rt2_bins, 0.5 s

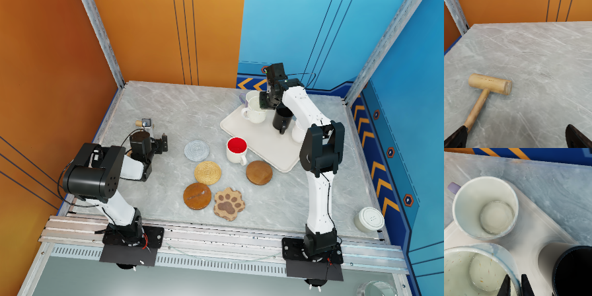R 543 -149 131, 53 5 -84, 10 -99 1, 10. L 381 321 66, 91 14 -40, 12 -99 -7, 93. Camera -192 10 867, 56 2 -83, 8 -100 3

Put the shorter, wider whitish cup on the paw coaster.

0 127 129 175 128 128 129 255 128 128 128 128 128 128 0
